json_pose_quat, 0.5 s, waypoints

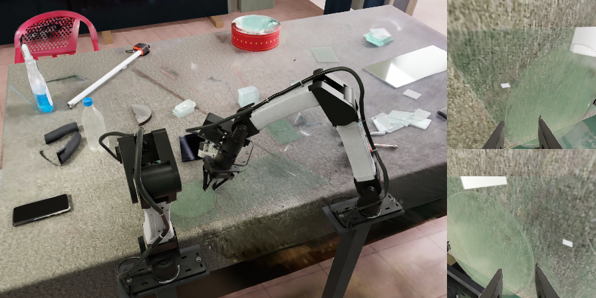R 215 108 47, 0 43 -90, 17 -89 -42, 30. L 199 235 46, 8 -40 -91, 11 -91 40, 31. Camera -571 351 891, 72 -26 -65, -34 -94 0
{"right": {"position": [0.215, 0.108, 0.047], "rotation": [0.218, -0.972, -0.082, -0.017], "gripper": 0.030}, "left": {"position": [0.199, 0.235, 0.046], "rotation": [0.205, 0.976, 0.060, 0.027], "gripper": 0.031}}

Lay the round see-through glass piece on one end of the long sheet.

{"right": {"position": [0.204, 0.129, 0.040], "rotation": [0.243, -0.966, -0.083, -0.019]}, "left": {"position": [0.195, 0.225, 0.034], "rotation": [0.254, 0.966, 0.039, 0.033], "gripper": 0.030}}
